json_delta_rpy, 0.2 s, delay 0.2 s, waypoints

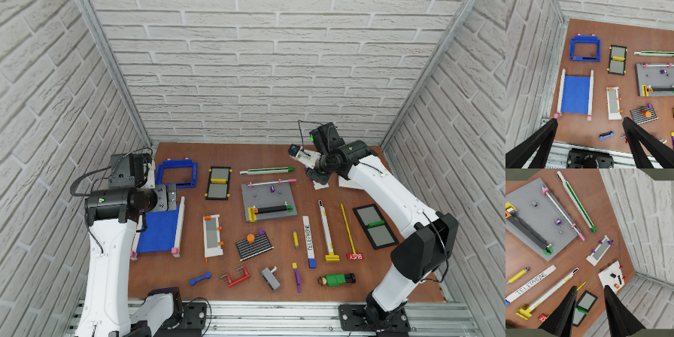R 401 -143 241, 52 3 -85, 75 -48 45, 37. L 249 339 291, 55 8 -83, 14 -99 0, 88. Camera -121 68 897, 62 0 -78, 1 -100 1

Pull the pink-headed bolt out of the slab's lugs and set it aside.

{"right": {"position": {"x": 35.9, "y": 17.4, "z": -39.9}, "rotation": {"roll": -5.8, "pitch": 1.7, "yaw": 13.9}}, "left": {"position": {"x": 0.2, "y": 0.3, "z": -0.7}, "rotation": {"roll": -0.2, "pitch": 0.0, "yaw": -0.3}}}
